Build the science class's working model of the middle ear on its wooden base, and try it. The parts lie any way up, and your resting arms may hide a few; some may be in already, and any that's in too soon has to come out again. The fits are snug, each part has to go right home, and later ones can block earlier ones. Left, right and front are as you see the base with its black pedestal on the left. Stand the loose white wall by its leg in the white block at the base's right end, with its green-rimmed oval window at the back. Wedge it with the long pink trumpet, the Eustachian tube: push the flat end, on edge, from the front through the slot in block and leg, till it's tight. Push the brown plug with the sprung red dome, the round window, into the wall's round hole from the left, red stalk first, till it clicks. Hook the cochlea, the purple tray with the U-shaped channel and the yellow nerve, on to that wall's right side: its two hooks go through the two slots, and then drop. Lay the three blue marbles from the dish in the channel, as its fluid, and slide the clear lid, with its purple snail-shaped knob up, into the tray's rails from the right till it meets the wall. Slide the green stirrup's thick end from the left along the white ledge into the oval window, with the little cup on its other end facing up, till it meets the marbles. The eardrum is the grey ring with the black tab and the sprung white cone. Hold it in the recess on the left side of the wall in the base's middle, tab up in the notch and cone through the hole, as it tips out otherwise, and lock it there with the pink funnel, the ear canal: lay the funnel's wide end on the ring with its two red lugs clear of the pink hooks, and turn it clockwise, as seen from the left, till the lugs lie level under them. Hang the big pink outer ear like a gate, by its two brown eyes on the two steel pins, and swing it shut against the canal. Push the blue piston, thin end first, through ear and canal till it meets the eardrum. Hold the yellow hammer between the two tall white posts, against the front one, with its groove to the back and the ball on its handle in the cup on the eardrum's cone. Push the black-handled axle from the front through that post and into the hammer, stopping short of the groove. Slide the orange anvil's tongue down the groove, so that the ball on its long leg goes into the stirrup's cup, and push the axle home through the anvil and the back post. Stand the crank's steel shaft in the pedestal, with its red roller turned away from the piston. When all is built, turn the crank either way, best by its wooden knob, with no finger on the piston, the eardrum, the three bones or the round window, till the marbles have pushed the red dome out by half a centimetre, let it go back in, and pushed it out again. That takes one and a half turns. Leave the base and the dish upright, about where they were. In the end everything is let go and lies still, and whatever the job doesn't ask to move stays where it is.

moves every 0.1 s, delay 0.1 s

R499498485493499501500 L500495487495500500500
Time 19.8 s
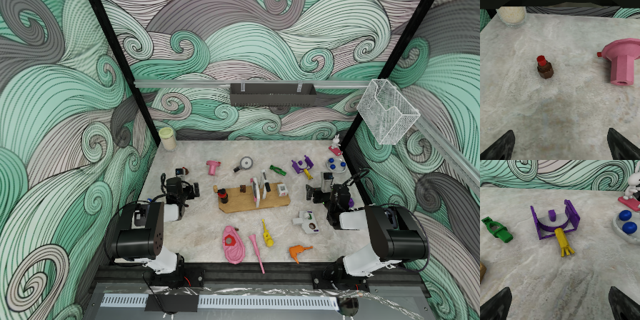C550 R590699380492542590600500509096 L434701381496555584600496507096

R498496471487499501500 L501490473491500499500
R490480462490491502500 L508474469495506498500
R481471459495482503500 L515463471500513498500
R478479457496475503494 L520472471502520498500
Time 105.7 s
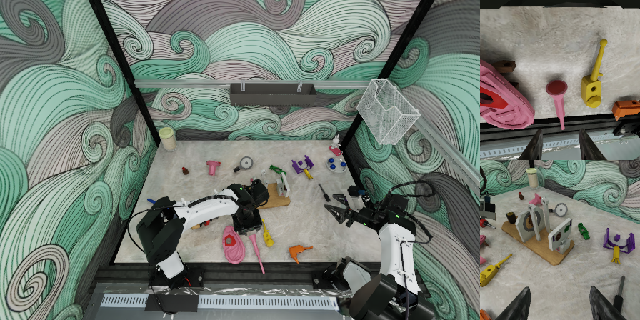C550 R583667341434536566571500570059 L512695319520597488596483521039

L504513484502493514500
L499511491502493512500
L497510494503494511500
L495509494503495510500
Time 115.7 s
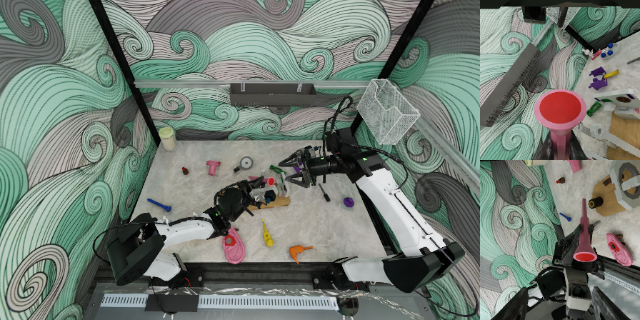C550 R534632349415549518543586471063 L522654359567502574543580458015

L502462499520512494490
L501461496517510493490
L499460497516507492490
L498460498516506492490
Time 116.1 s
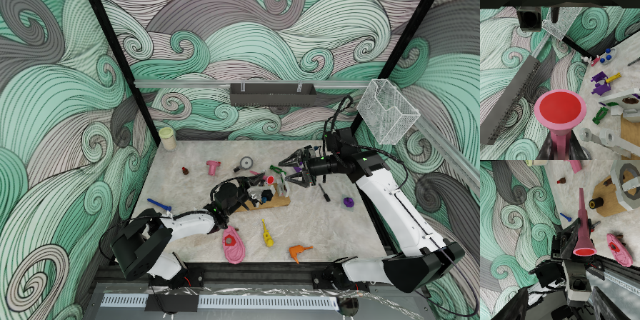C550 R533632349415549518543586471063 L522653361573499568538584461015

L497460501516504492490
L496459503516504492490
L497458501515503492490
L497458498514503491490
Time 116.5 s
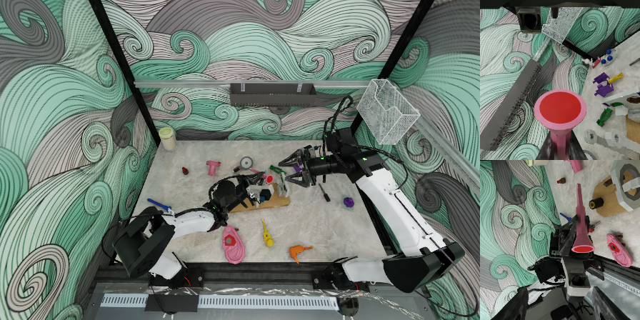C550 R533632349415549518543586472063 L522652363575497566536586463015

L498460495512503491490
L498462495511502491490
L497463496511501491490
L497463497511501491490
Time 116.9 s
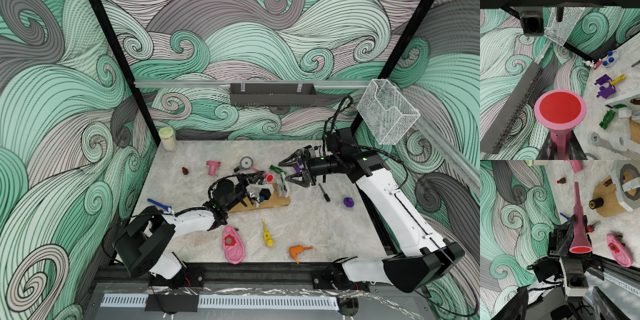C550 R533632349415549518543586472063 L522651362576495565536586464015

L497465497510501492490
L497471497508501493490
L497478496506501495490
L497485497504500496490
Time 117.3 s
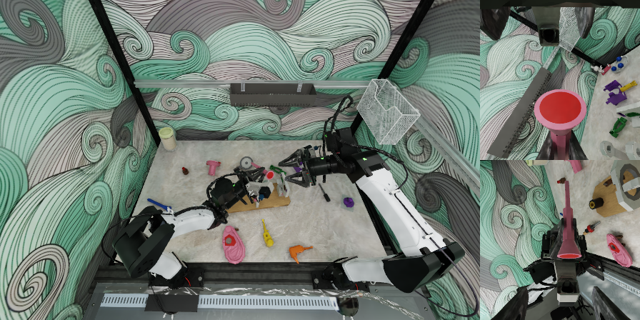C550 R533632349415549518543586472063 L522644362576487564541586470015

L498492498502500498490
hold
L500502501
L500503501
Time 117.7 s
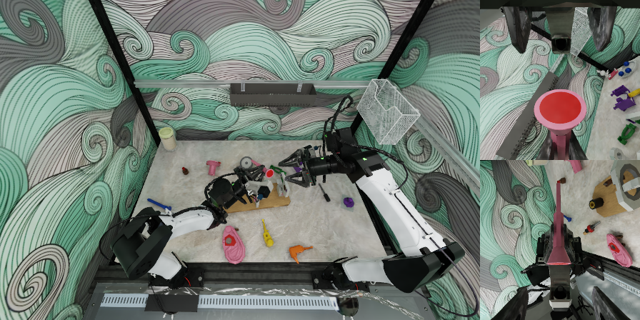C550 R533632349415549518543586472063 L521642362576483563543586472015

L500503501
L500503501
L500503501
L500503500
L500503500
L500503500
L500503500
L500502500
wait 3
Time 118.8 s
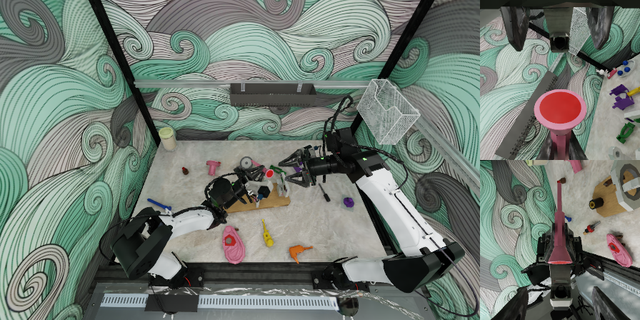C550 R533632349415549518543586472063 L521642362576484563542586471015

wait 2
R492502504501500501500
R484504508502501502500
R485504508502501502500
R486511510
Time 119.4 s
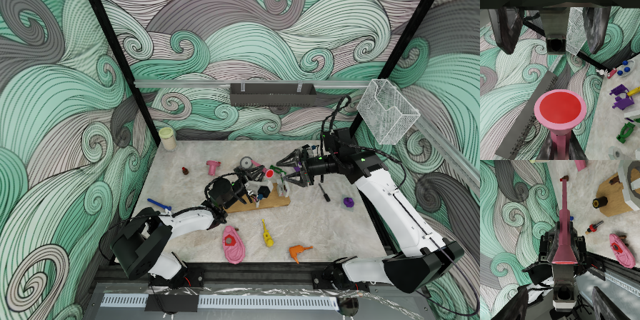C550 R530631349413547517542587474063 L521642362576484563542586471015

R488513511
R487515509499502499500
R491513509499503499500
R493512510499503498500
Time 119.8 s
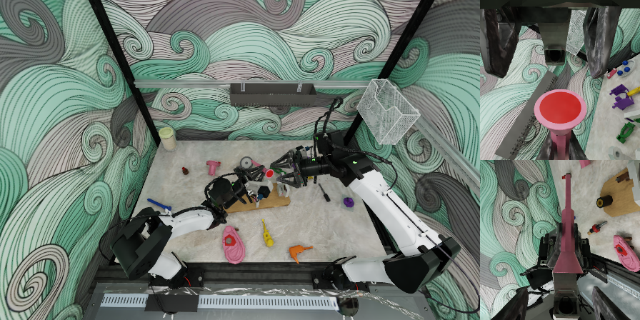C550 R526633349413546517541588475063 L521642362576484563542586471015

R494513509498503498500
R493513508498503498500
R492513508498503499500
R492514507498503499500
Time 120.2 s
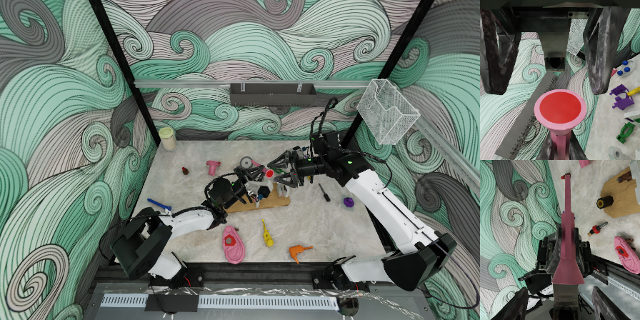C550 R524634350413546517542587474063 L521642362576484563542586471015

R493514508498503499500
R496512508499503498500
R498510508499503498500
R499509506499503498500
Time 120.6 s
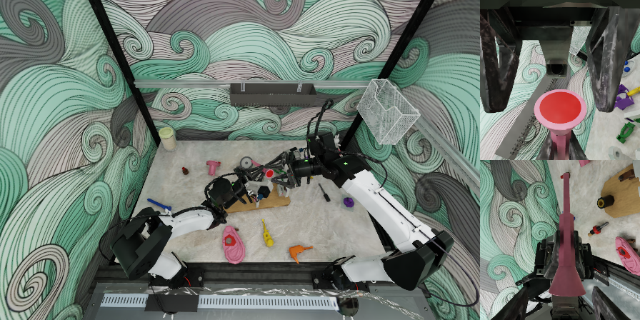C550 R522636350413547517542587473063 L521642362576484563542586471015

R499508506
R499508505
R500507506
R500507505
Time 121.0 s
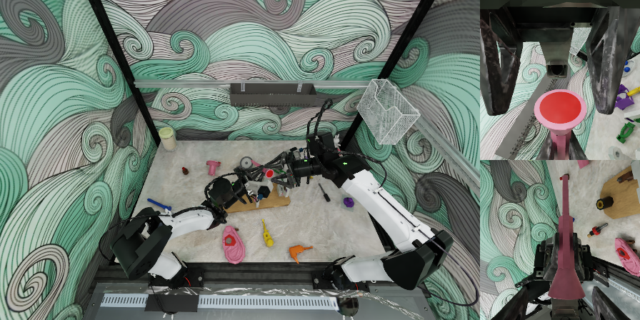C550 R522636351414547517542587473063 L521642362576484563542586471015

R500506503
R500504502
hold
hold
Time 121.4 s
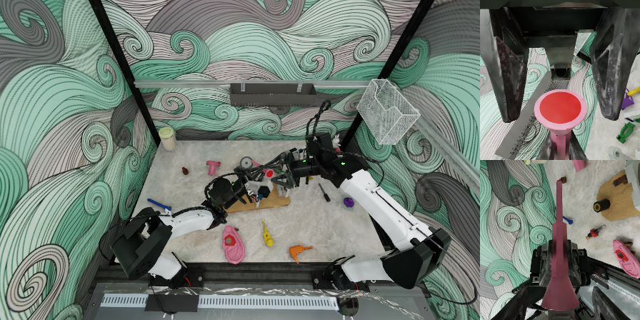C550 R522638352414548518542586472063 L521642362576484563542586471015

hold
hold
R500500499500499501460
R500500499500499501460
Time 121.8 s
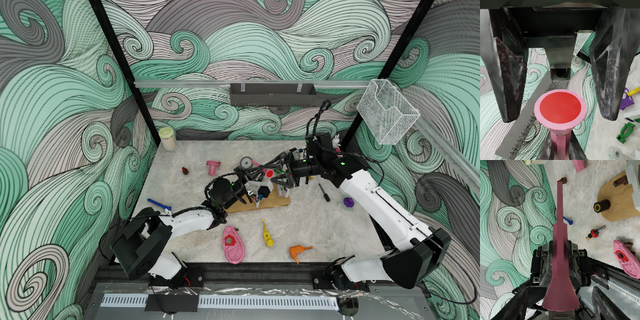C550 R522638352414548519542586472044 L521642362576484563542586471015

R500500499500499500460
R500499499500499500468
R500499499500499500468
R500499499500499500468
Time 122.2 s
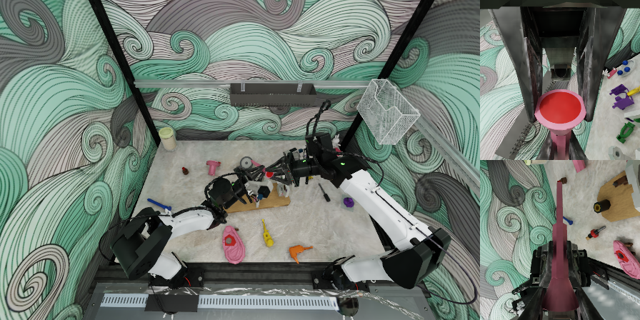C550 R522638352414548518542586472032 L521642362576484563542586471015

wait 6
R500499498
R500499498
R500499498
hold
hold
hold
hold
L500500500500500500522
L500501500500500500522
L500500500500500500518
R500497502
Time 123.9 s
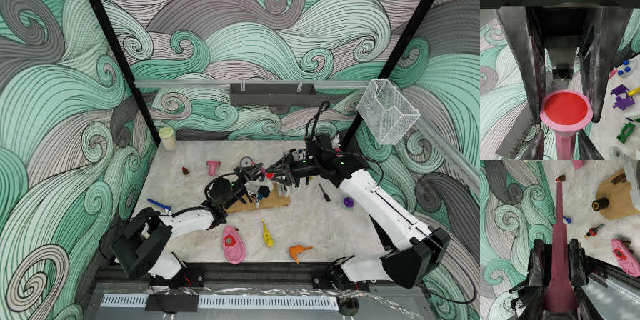C550 R522639351415549517544585472032 L521642362576484563542586472036

R500496503
R500496503
R500496503 L494503495
R500496503 L489504490
R500496503 L482506485
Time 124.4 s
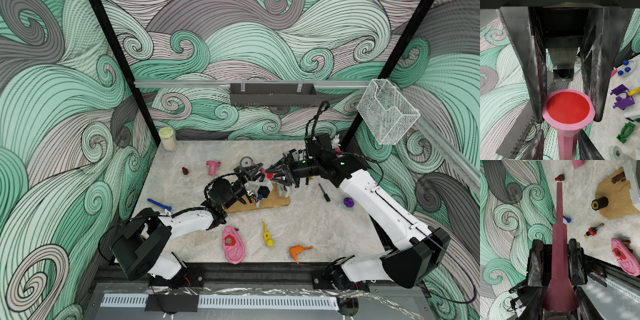C550 R522639351415549516544585471032 L520643360576484563542586472036

R500497503 L479505483
R500497502 L478506483
R500498502 L478507484
R508491492496501498490 L486507491
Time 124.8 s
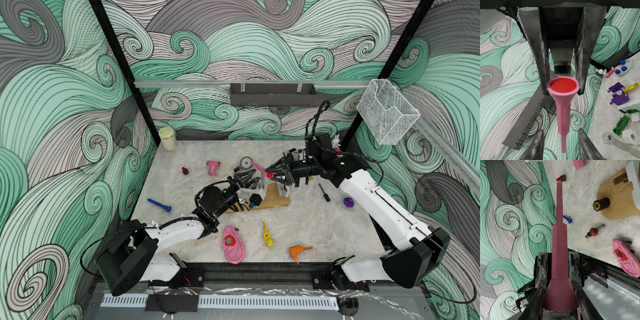C550 R522638352414548517543586472032 L513643354576482563543586473036

R516483483492501495490 L493507498
R520479471492502490490 L499508503
R522484463492503485490 L499509504498500502500
R520496463492503483490 L499509504498499502500
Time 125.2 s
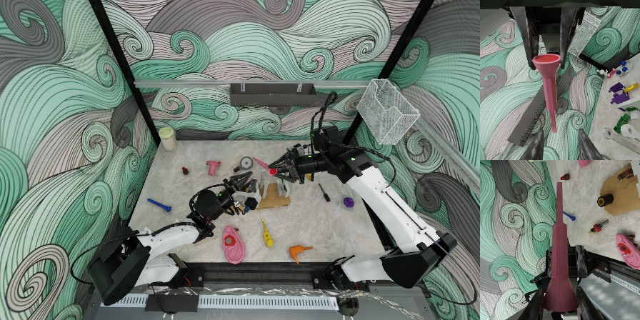C550 R525628348416551519545584470032 L511642352576481562544586473036

R517511459494503479490 L500509504497499502500
R514522457496503476490 L501508503498500502500
R513534458497503474490 L501511503497500502500
R514538463498503473490 L501512504496500503500
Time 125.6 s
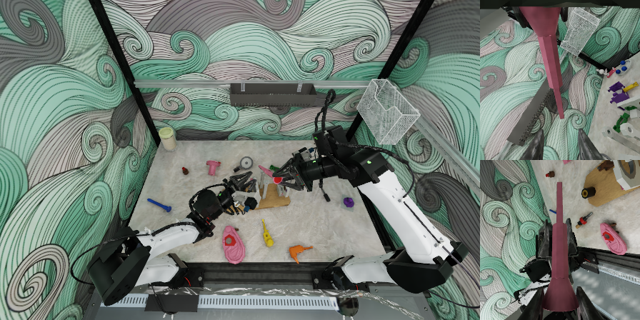C550 R526627336424563517557577470032 L511643353576482563543586473036

R518544470500504473490 L502522507492497508500
R520552475501504472490 L503530510488494513500
R520546483500505476490 L503526509489494512500
R522545487502505476490 L503523511489492514500
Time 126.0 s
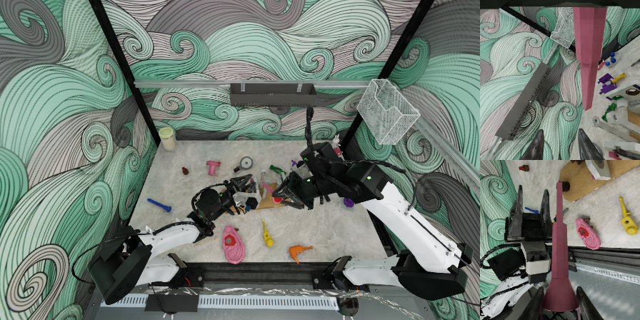C550 R527638324440578517574562473032 L511652355575496567536586464036

R523546488505504476490 L504519512490491515500
R522541488504503479490 L504512510493492513500
R523542490507502479490 L504515511492491515488
R523543494510501478490 L504520513490491518488
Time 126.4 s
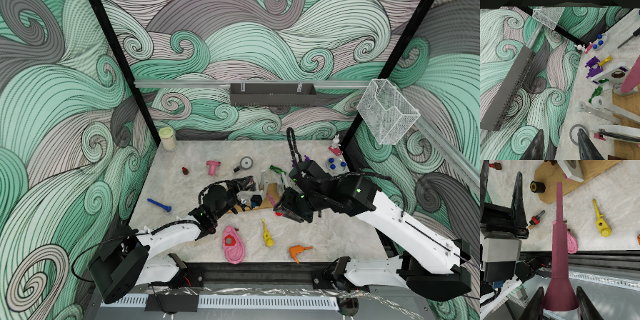C550 R529647320452586520582551476032 L511657357570510571529586459034

R523549495514500477490 L506522515489490520483
R520549499516499478490 L505524515488490521489
R519547506520499481490 L504526513487490521487
R517544510522499484490 L503527512487490522492
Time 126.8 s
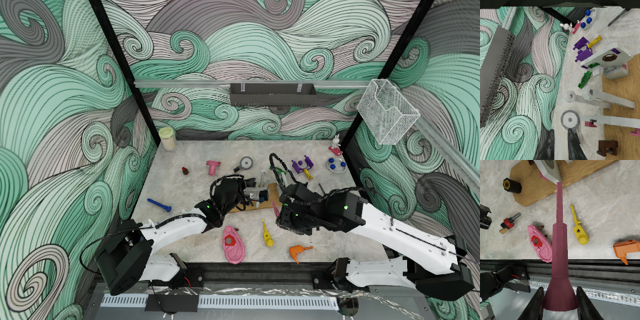C550 R533661315468591527592537485032 L513663362560530574519585451012

R516543514524497486490 L503527511487490522490
R513541518526495487490 L502526510486490521495
R514542520526494488490 L503524510487490519500
R514541521524493488490 L503520509488491517500
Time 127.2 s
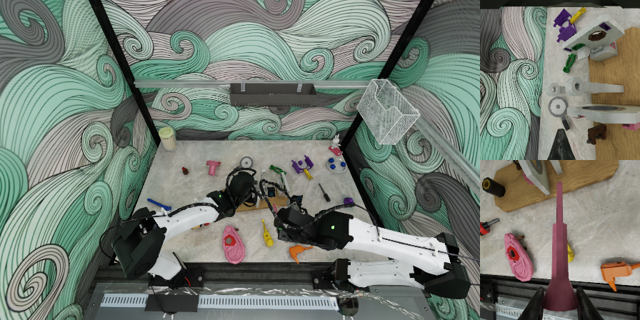C550 R536676316476588542596527497032 L515671366545551573506580440000

R513531519520494490490 L502515506491493513500
R515529521519495491490 L504509506494494509500
R517530521518495491490 L507504508496495506500
R520532520516496491490 L511499509498496504500
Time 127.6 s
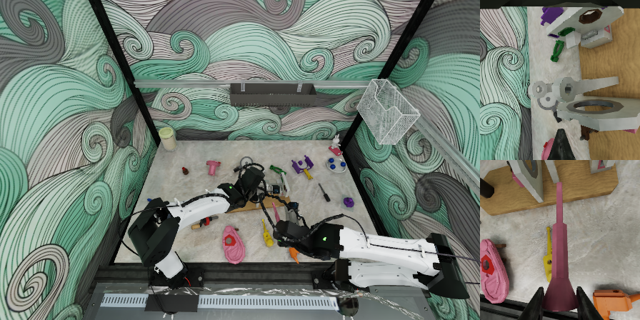C550 R538687320479582553598520508032 L516676369533563571501574433000

R522530521515496490490 L509502506500497502500
R523527524515497491490 L506507502
R526525524514498491490 L504510500
R527523522513499490490 L504511500
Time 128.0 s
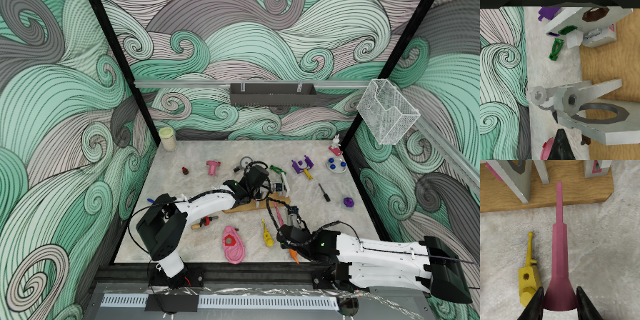C550 R544699325481577561598513515032 L518678371529565571501573432000

R525519520511500491490 L504510500
R523516519510500492490 L505508500
R524514517509501492490 L505506500
R523513514508501492490 L505506499501500500500
